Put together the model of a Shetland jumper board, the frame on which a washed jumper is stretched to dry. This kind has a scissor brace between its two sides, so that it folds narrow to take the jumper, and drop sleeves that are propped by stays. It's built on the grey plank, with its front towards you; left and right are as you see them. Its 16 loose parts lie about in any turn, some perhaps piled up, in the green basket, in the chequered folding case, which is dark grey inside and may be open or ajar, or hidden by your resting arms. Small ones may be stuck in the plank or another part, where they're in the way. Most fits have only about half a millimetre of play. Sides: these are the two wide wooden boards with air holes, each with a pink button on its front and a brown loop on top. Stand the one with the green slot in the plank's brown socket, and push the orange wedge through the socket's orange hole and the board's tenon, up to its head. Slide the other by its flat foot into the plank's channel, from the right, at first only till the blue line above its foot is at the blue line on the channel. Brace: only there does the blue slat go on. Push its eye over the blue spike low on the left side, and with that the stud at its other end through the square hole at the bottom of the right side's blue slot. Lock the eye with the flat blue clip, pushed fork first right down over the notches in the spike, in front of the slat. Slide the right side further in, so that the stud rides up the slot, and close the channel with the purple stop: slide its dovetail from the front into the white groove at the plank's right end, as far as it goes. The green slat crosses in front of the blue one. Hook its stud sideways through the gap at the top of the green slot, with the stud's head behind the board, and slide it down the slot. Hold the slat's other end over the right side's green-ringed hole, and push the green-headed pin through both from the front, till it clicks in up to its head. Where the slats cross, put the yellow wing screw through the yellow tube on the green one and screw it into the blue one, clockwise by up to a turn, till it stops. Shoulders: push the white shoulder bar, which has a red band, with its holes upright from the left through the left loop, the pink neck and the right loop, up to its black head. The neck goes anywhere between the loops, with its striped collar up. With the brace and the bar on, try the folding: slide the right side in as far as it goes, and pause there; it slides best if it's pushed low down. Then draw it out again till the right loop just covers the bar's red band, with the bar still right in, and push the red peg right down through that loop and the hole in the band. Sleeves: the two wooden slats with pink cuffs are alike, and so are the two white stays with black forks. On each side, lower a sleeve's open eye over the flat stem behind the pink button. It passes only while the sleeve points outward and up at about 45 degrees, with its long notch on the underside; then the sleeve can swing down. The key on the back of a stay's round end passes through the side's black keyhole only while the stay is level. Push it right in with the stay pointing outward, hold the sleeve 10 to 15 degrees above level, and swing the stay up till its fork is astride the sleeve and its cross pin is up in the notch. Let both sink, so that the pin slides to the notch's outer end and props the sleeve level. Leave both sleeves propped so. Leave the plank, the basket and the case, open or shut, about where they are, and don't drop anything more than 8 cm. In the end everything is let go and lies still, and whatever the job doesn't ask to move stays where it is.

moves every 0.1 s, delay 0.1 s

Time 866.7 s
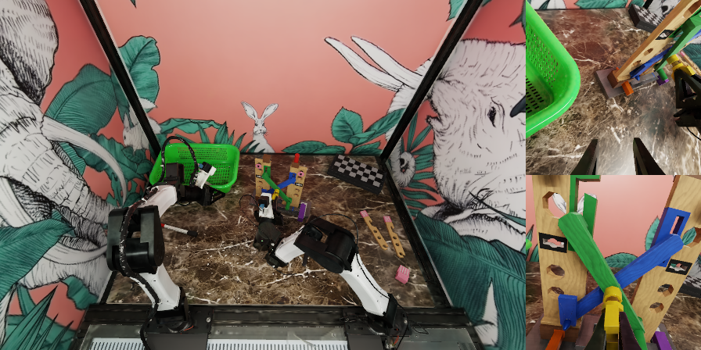C550 R513687379529495596595491471010 L461686379575554538564457436032

R501500502521496576500
R501500503521496575500
R501500503521496575500
R500500503521496575500
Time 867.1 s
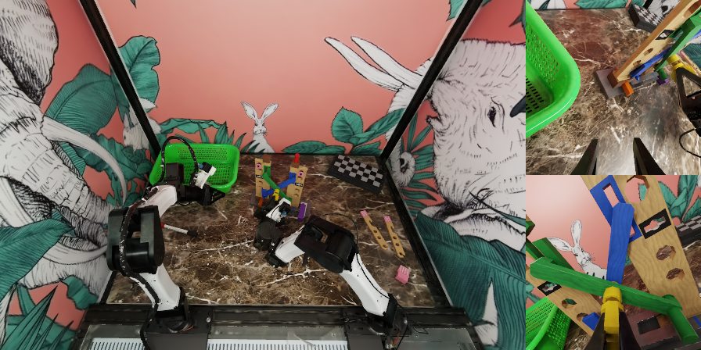C550 R512687379529496596570570482010 L461686379575554538564457436032

R500500502521496575500
R501500503521496575500
R501500503521496575500
R501500503521496576500
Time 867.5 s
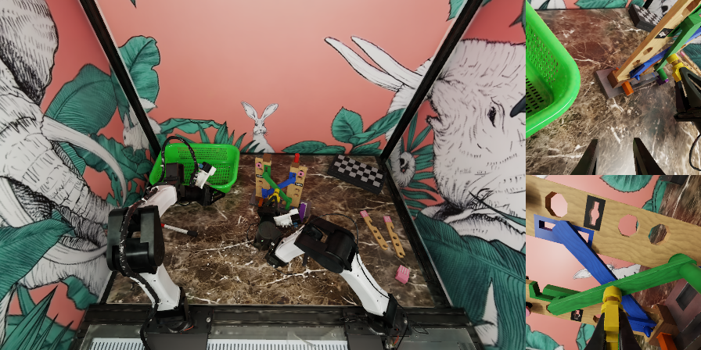C550 R512687379528497596505600502010 L461686379575554538564457436032

R501500503515497555500
R500500503509498533500
R500500503504499516500
R500500503502499506500
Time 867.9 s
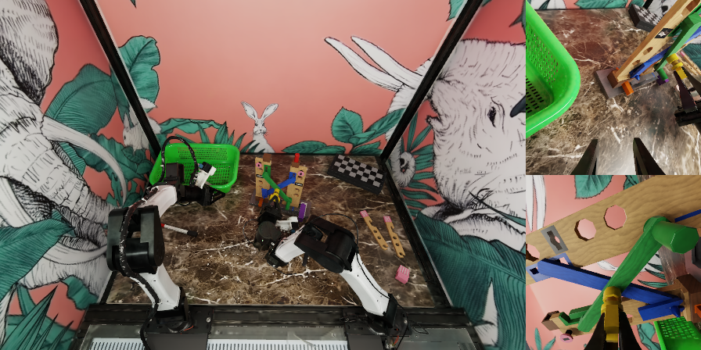C550 R512686379527497596462592514010 L461686379575554538564457436032

R500500503
R500500503
R500501502
hold
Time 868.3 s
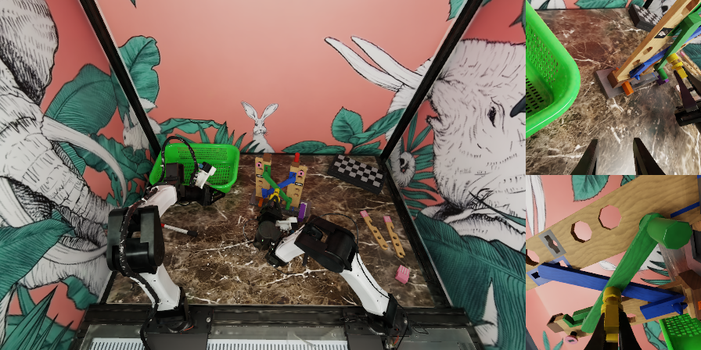C550 R512686379527497596458590515010 L461686379575554538564457436032

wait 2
R500500501500500500500
R500499500
R500500500500500500540
R500500500500500500540
R500500500500500500526
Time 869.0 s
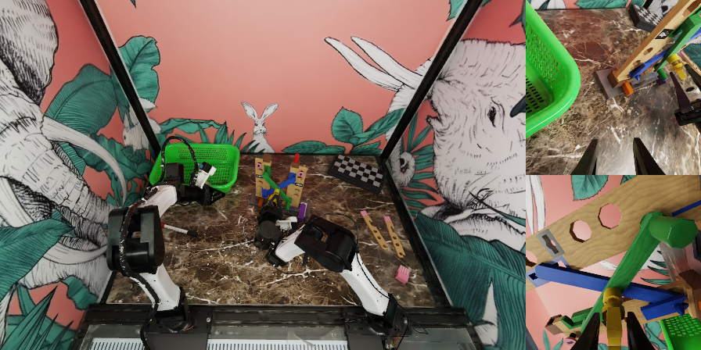C550 R512686380527496596458589515037 L461686379575554538564457436032

R500500498
R499501497
R500501497
R500501498
R501501498
R501501498493503479500
R501501498487504457500
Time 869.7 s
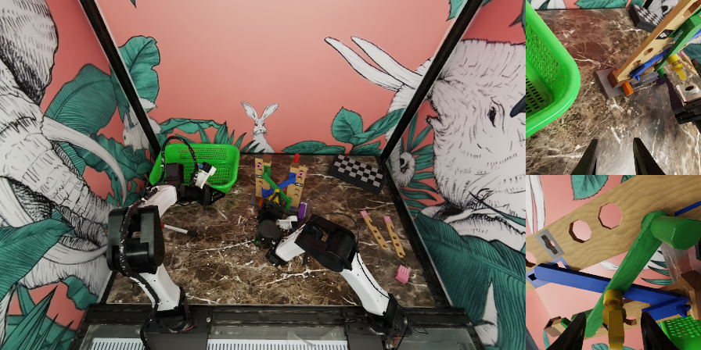C550 R512686380527496596459590515050 L461686379575554538564457436032

R501500498482504439500
R500499498480504429500
R500498498479504425500
R500497498478504422500
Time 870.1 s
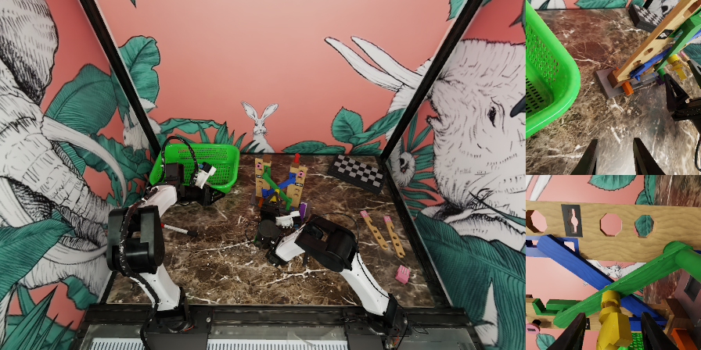C550 R513687380528497596511599500050 L461686379575554538564457436032

R500498497478504421500
R500497497478504421500
R500496497478504421500
R500496497478504421500
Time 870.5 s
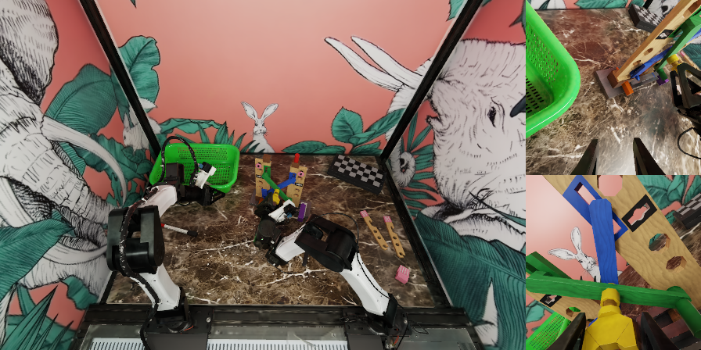C550 R513688380529496596574564480050 L461686379575554538564457436032

R500496496478504421500
R499495496478504421500
R499495496478504421500
R499494496478503422500
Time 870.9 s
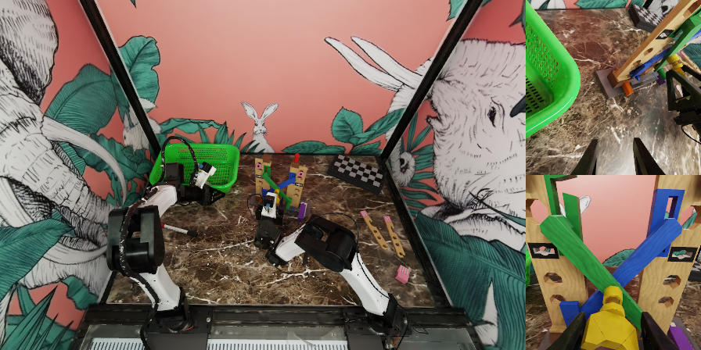C550 R513688380528496596595489471050 L461686379575554538564457436032

R499494496478503422500
R499493495479503423500
R499491495485502445500
R499490495491501467500
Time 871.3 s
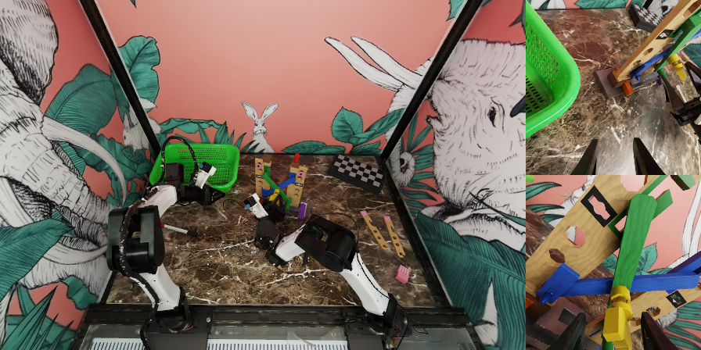C550 R513689380527496596553417482050 L461686379575554538564457436032

R499490495496500485494
R499489496499500495494
R500488496501500499488
R500487496502500502488
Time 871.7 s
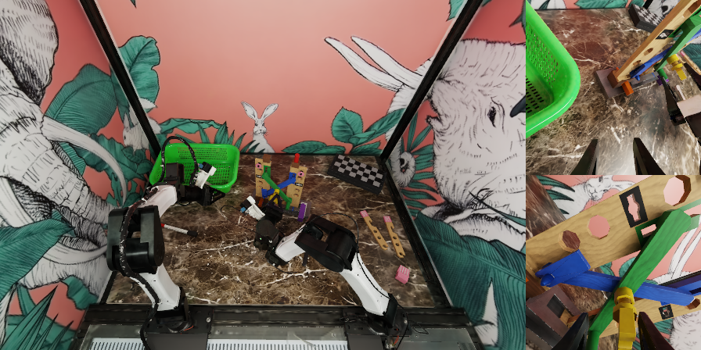C550 R513689380527497596540409486043 L461686379575554538564457436032

R500488496502500503488
R500492497502500503488
R500494498502500503488
R501496499501500503488
